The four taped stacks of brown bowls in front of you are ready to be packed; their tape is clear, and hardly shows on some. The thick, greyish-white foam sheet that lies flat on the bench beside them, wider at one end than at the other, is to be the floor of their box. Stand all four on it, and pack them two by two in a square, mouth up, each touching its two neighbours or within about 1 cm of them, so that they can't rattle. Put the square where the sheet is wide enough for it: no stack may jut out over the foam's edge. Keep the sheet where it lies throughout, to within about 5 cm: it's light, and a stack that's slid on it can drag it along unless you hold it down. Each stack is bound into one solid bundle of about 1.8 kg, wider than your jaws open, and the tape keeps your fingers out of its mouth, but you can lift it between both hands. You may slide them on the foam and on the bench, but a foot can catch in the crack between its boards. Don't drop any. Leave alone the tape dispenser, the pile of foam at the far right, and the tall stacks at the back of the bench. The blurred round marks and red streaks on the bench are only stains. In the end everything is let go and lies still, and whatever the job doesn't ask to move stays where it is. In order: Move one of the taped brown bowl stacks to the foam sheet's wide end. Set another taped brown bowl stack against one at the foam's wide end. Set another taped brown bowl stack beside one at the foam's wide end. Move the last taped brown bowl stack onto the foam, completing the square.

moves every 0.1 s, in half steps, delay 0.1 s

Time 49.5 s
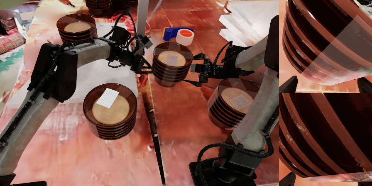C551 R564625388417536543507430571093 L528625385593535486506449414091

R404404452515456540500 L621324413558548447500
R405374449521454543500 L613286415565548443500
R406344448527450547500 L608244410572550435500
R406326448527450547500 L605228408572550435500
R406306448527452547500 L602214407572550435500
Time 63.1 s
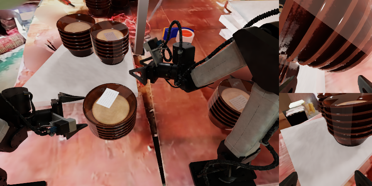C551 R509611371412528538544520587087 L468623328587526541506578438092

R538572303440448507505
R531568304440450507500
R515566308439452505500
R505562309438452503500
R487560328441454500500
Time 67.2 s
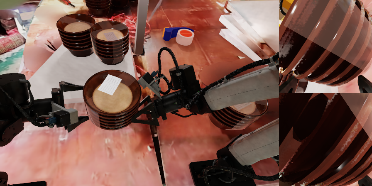C551 R506614321407530479505567574094 L473608328589524539505580440093

R415332561569450570500 L524378524548538479500
R410340564566450569500 L520390533544538481500
R401340564568450568500 L514392535542538482500
R395338558565448567500 L513394534542540482500
R387336547567448566500 L512398527541544483500
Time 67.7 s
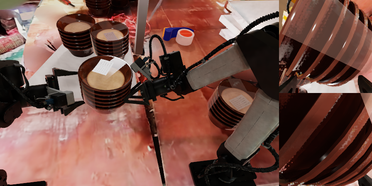C551 R499613336406525476500569572094 L466606340585524547510581442093

R381336536563446564500 L510406524539546484500
R377334520562446560500 L508414516535548486500
R371332505561446558500 L507424510531550486500
R370330490560446557500 L509432500526550486500
R369328479560446557500 L512436496523550483500
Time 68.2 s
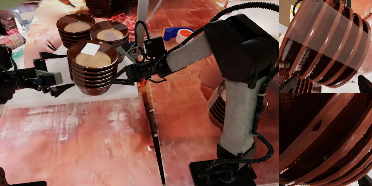C551 R486612355406521472493567574094 L454601354582521554514583446093

R375330465561448556500 L520444487521552484500
R381332455562448557500 L527450483521552484500
R391338445563450559500 L540460477523552483500
R395346438564450561500 L545472474524550485500
R404352431563450559500 L555480468522550486500
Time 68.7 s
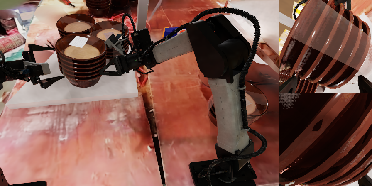C551 R475612364407521469490567574094 L443601362581520555516583446093

R409350428564452561500 L560480468524550485500
R413340426565452563500 L565472465526550486500
R415334425566452564500 L567468464526550486500
R414344428562456557500 L565470465523546488500
R413356431558458553500 L565476465518542486500
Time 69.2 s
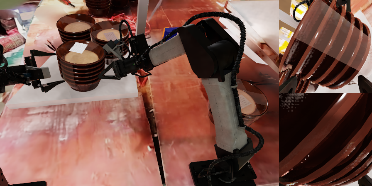C551 R474618365408522468491569572094 L441607363582521554517580443093

R420384443549466544500 L551490473510532490500
R429410456539472534500 L538506482502522492500
R444442471531480524500 L516526492495508498500
R458474486521488514500 L494548501486494503500
R477482494518490508500 L475554504485488506500
R492492502514494506500 L458558507481482508500
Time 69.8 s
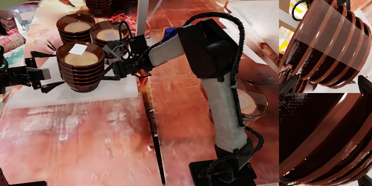C551 R474619364408523468492568573094 L441608363582521554517580443093

R506490506512496505500 L454542504488486507500
R521486514510498506500 L456518503493494504500
R518484513507500505500 L463516504495494503500
R514484513506500503500 L474518502493496499500
R509484513506502503500 L490524494490498498500
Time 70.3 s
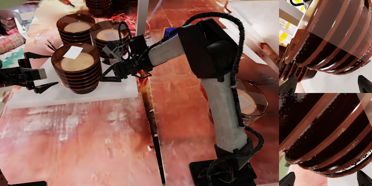C551 R474619363409523465488565575094 L433611365576527559517579442093

R506484511505502502500 L494522494492500498500
R506484511 L495522496492498498500
R506484511 L494520497492498498500
R504484512 L494518497492498498500
R503484510 L495516498494498497500
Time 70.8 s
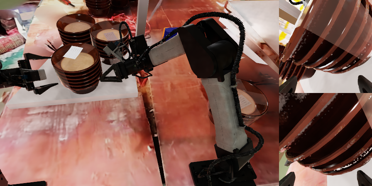C551 R475619363409522465487565575094 L433612364576528559517579441093

R500484509 L497508499
R499486507
R496486505
R495486503505500502500
R495490503
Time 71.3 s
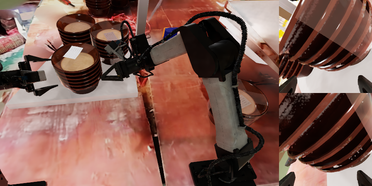C551 R476618364409523466488565575094 L432615364576529558519577438093

R495494503
R495498503
R496500502
hold
hold
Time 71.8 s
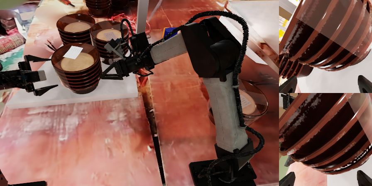C551 R475617365408522467488564576094 L432614364576528559519576438093

hold
hold
hold
hold
R502500512510512502500 L497504495495498498500
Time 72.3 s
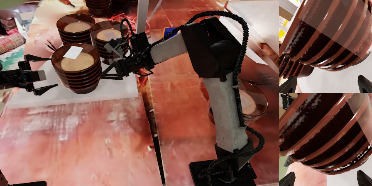C551 R475617365408523467488563576094 L432614364576528559519577439093

R505498522522524502500 L494504492490494498500
R512492523533544503500 L490506485484488495500
R517486518539556504500 L487506480479484495500
R514476513546570509495 L484504474477480494500
R503464510552578513495 L481496476478478496500
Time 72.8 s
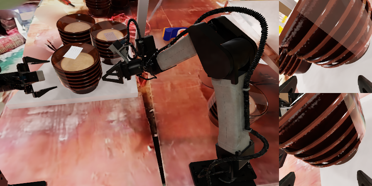C551 R479617366405528488505552585093 L431616362575529560524572435093

R496462497556578515495 L481496476478476496500
R495458496559580516500 L481500474475476495500
R502464495558578512500 L481504474473476496500
R508470494557576508500 L480504475473476496500
R505476497551566507500 L479504473473476496500
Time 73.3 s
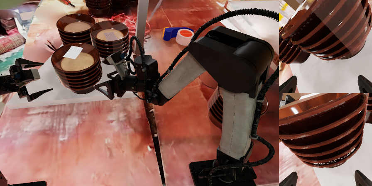C551 R476618358409526533539524589087 L428615358569533565535564431093

R504478503549556503500 L480506472473476496500
R496488505538542503500 L483504473476478497500
R493512499524528498500 L486504474478482498500
R491524509512518498500 L489504479484486500500
R488516520507514501500 L491504482487488500500
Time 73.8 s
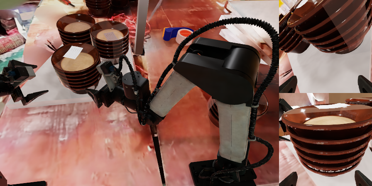C551 R472615354419517556557502582087 L424614355563537568544555429093

R485508526505510504500 L494504485489490501500
R485512524501508502500 L496502488492492502500
R488518520500508500500 L497502490493494504500
R489520522500508500500 L497502490493494504500
R478520527500506500500 L498502492495496503500
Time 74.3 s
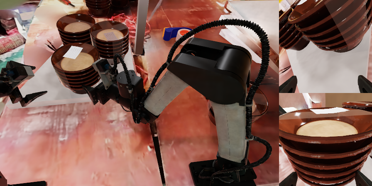C551 R469613357421515560560501580087 L424614354561538569547552429093

R470522532 L498500492496496505500
R456524541500506500500 L498502492496496505500
R449526548500508500500 L497504495
R442526556500510500500 L498504496
R440528562502510499500
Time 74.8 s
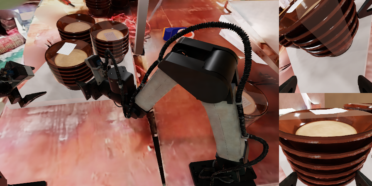C551 R461613363422513561561500579087 L423614353559541569548551429093

R442528565501512502500
R445528566501512502500
R453528564501512502500
R458526561501512502500
R472524554501510502500
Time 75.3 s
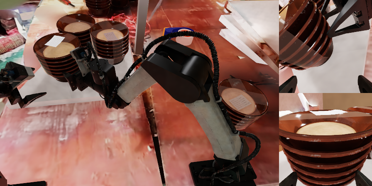C551 R447613372423511563563500578087 L423615352559542569548551428093

R481524549502510504500
R492522540502510504500
R498520535502510504500
R505520531502510504500
R509520529502510504500
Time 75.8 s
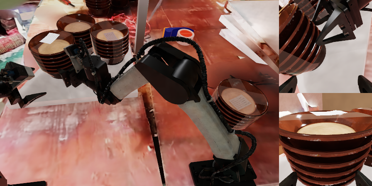C551 R442613376423510563564500577087 L423615352559542569548551428093

R509518529502510504500
R511516528503510505500
R513518516503506505500
R515520503501504506500
R527520495501504506500
R537522485501504506500
R535518488501504506500
R524502494505504509500
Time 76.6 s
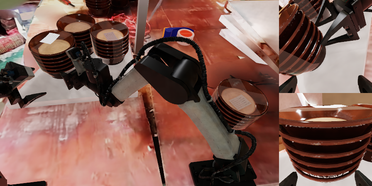C551 R444617375423513563564499577087 L423615352559542569548551428093

R514478501507504512500
R514478501507504512500
R513484500506504511500
R514484501505504509500
R513486502503504510500
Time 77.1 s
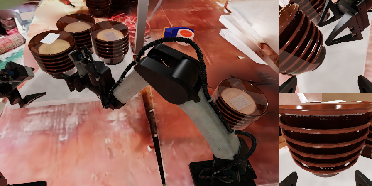C551 R445617374423511563564499577087 L423615352559542569548551428093

R508486502502504508500
R506484503502502508500
R504490503
R504494503
hold
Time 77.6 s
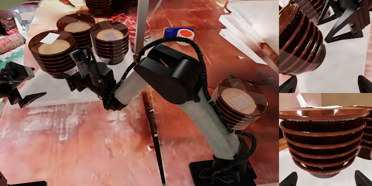C551 R446616374424507564564500576087 L423615352559542569548551428093

hold
hold
R499504498
R499504498
R499504498
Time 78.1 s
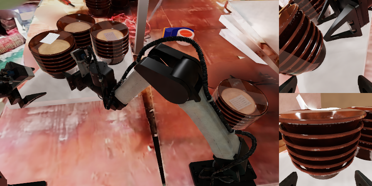C551 R447615374424507565565501576087 L423615352559542569548551428093

R499504498
R499504498
R499504498
R518516491487498484500 L511502492495504496500
R537526485476498472500 L523506479489506492500
R573518472463496461500 L539508468484510491500
R602508466456496456500 L555510459476514490500
R627508453454494452500 L564508459474516489500
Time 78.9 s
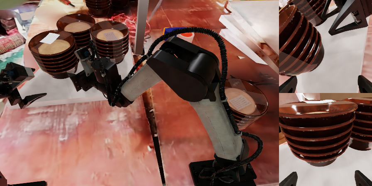C551 R455614372426522564566501575087 L425615351561542567547549427093

R638514444451492451500 L571510460471518488500
R646530433451490451500 L571508467471518488500
R650544429450490449500 L567502473472518490500
R656548423453490450500 L566496483473518492500
R658546422454488452500 L563492491473518492500
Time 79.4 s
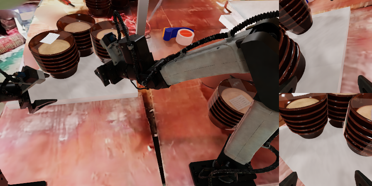C551 R483604365434549557567504574087 L438615346571546554539538416093

R662540420458488455500 L564494493471516493500
R662536420459488456500 L567502494467516493500
R661532416460488460500 L570510495463514495500
R662530413460488463500 L572516498461514496500
R662528409461490464500 L573516502460514497500
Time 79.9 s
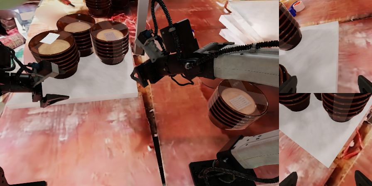C551 R512600358444566550569504572087 L450611347578547541528532410093

R658524404462490468500 L575516505461512498500
R650520399466490471500 L581518507460512501500
R645512398468492474500 L585520507458510502500
R636504398472494477500 L592522510458510502500
R629496397475496479500 L596524510456510503500
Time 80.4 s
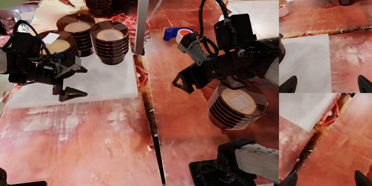C551 R547597348459578547575500566087 L466610349584548523515519403093

R615484402479500482504 L603526511456510503500
R606476405482500483500 L608526510454508504500
R592480410481500485500 L610530511455506506500
R582486415480502488500 L610532511455506506500
R570494419481500494500 L612534510456504503500
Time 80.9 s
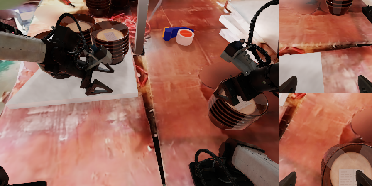C551 R580593333483586548587490549090 L491611352587549502503499400093

R564496425481500499500 L611536509454504502500
R561504431481500508500 L616536508453504500500
R558510439485498515500 L621532510452506496500
R557532445490498532500 L628530511451508492500
R554546448497498545500 L631532512449510489500
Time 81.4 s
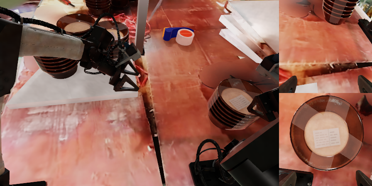C551 R600594321498590543593486534090 L512614356588546488497481402093

R537562462511498558500 L621534515450510488500
R517574477523500569500 L610536516452510487500
R485582497535502579500 L587536519457510487500
R466580516542506582500 L573536522460510485500
R449562532541506578500 L552538517467510488500
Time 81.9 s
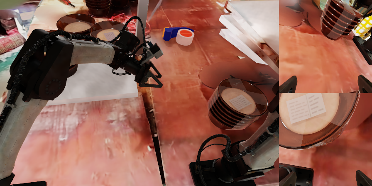C551 R613612310470584545595522522090 L536618362591532472487458410093

R444544539538508575500 L540538515472510490500
R444520535531508563500 L529536507481508494500
R445506529523508556500 L522536504486506496500
R458490523518506542500 L515532499488504499500
R466480518513506534500 L513532495491502500500
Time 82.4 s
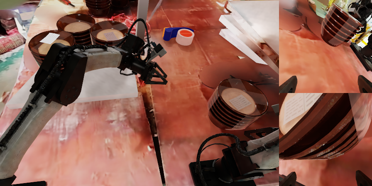C551 R607624313447563556584548524090 L541621367591522466481450416093

R472476515512504530500 L511530494492502502500
R471474513511504528500 L510532493493502504500
R471474513509504529500 L509534491493502504500
R471474513509504529500 L510534493493502504500
R469474510508502528500 L509534491493502504500
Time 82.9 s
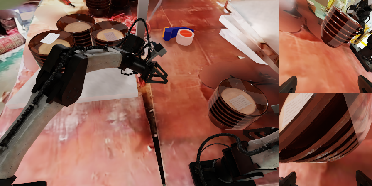C551 R607624314446561559583550525090 L542621367592521466480449416093

R472474506506502524500 L507524492495502503500
R472476503502500521500 L505508493
R478478501500500518500 L504494498
R482484500499500514500 L501492502
R487488498498500510500 L499494503
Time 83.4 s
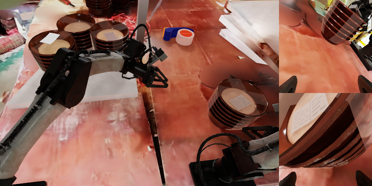C551 R605622315443555561580555525090 L543626366591521464480447418093

R492494498
R496498497
hold
hold
hold
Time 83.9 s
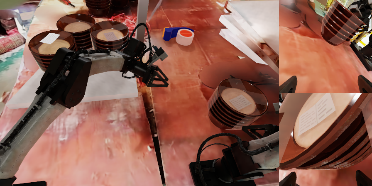C551 R603621315441552561577558525090 L543625366591521464480447418093

hold
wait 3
R498508513
R495512525502498499500
R500512534502502499500
R510510540504508495500
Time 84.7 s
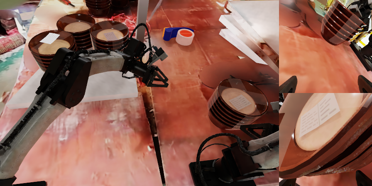C551 R601621316439551560576560526090 L543625366591521464480447418093

R510500544509512495500
R504488550515512499500
R498482564523506492500
R494478578527500488500
R485476599538488477500
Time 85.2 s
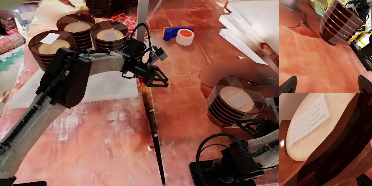C551 R601623321439552560576559526091 L543625366591521464480447418093

R479472613547482473500
R465472621556472470500
R453468625564466471500
R441468618570460474500
R432466611575454478500
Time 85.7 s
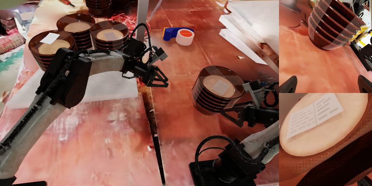C551 R593625338433553552574538556091 L543625366591521464480447418093

R433464595574454485500
R433464583570456492500
R447466571563464498500
R460466565555472500500
R477466555546482501500
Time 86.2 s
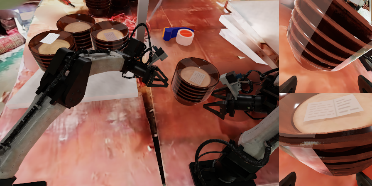C551 R578626348422546542554516582091 L543625366591521464480447418093

R487468548539488502500
R495468541533494503500
R497470536529494503500
R510476531524498498500
R522482529518500495500
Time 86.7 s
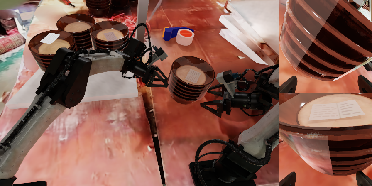C551 R576625350420543541549510586091 L543625366591521464480447418093

R528482523516500496500
R534482518516502496500
R549492515528504480500
R560500515542508464500
R562498526567508446500
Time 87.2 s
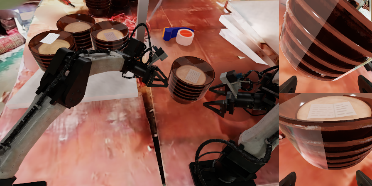C551 R580625351421543544550505586091 L543625366591521464480447418092

R559490534586506431500
R555474548599504427500
R556462558606502427500
R555454561603500429500
R554446559599498431500
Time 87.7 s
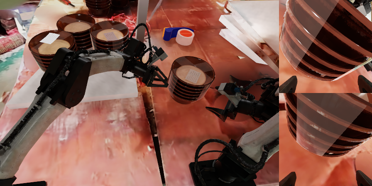C551 R585626351436544563548458577091 L543625366591521464480447418092

R544446556587494438500
R531448554576492443500
R511458546559488457500
R497466540545486469500
R496466534535488477500
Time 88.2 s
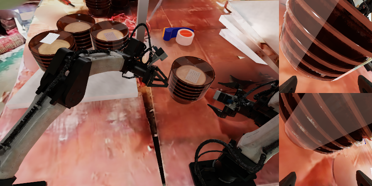C551 R587626355445536575532426559091 L543625366591521464480447418092

R502468526527492483500
R509472520523496488500
R509472520522496490500
R508472519522496490500
R508472519520496491500
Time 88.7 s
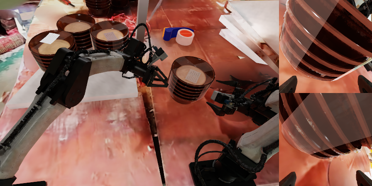C551 R586625357444535575526421556091 L543625366591521464480447418092

R506476515517496493500
R505480513512498493500
R506486511511498494500
R505488509506500494500
R506492506
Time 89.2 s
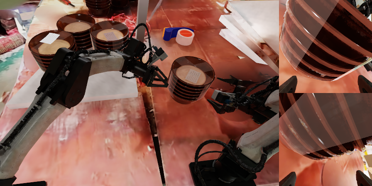C551 R587623359444531577524417551091 L543625366591521464480447418092

R505496504
R504496503
R504496503
R504496503
R504496503
R504498503
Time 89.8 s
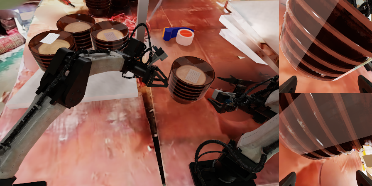C551 R587622359444530577523416550091 L543625366591521464480447418092

hold
hold
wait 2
R483504511500496500500 L506502499500494500500
R464506522499492498500 L512504498503490501500
R459508524499492498500 L516502500504488500500
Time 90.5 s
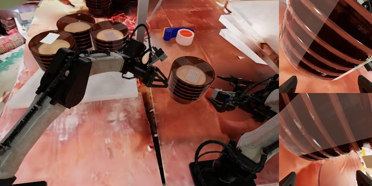C551 R585621360442530576522416550091 L543626366591521464480446418092

R500500500500500500500 L500500500500500500500
R500500500500500500500 L500500500500500500500
R498500496
R491498500
R495500498
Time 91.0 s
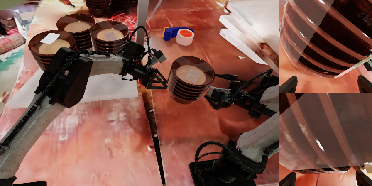C551 R582621362441531574519416550091 L542627365591520464480445419092

hold
hold
hold
hold
L500504500
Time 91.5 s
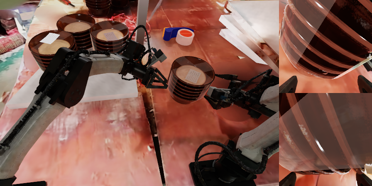C551 R582621362440531574519416550091 L542626365591520464480446418092

L500506500
L500506500
hold
hold
hold
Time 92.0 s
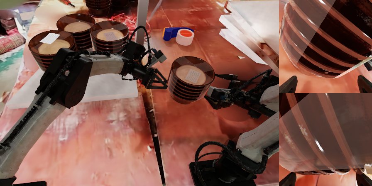C551 R582621362440531574519416550091 L542627365591520464480446418092

hold
R498504501 L504498500501498502500
R498506505 L508496502504496503500
R495510507 L513494502504496503500
R493514508 L516492500505494504500
R493516508498502501500 L519490501506494503500
